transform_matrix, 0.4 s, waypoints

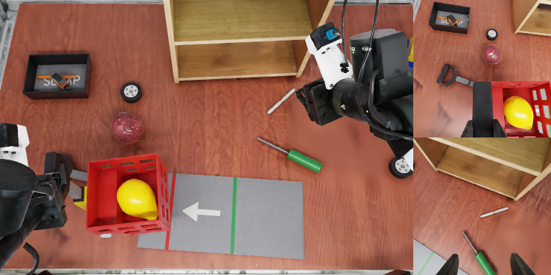R 360 -173 250, 58 27 -77, 42 -91 0, 50. L 179 257 293, 66 -3 -75, 10 -99 12, 18. Camera 22 22 855, 37 0 -93, 0 -100 0
right matrix: 0.695 0.421 0.583 0.360 0.323 -0.907 0.269 -0.173 0.642 0.001 -0.766 0.250; gripper: 0.050
left matrix: 0.744 0.096 0.661 0.179 0.154 -0.988 -0.031 0.257 0.650 0.125 -0.749 0.293; gripper: 0.018

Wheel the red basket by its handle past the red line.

right matrix: 0.695 0.421 0.583 0.360 0.323 -0.907 0.270 -0.173 0.643 0.001 -0.766 0.250; gripper: 0.051
left matrix: 0.703 0.229 0.673 0.161 0.275 -0.961 0.039 0.308 0.656 0.157 -0.738 0.316; gripper: 0.000
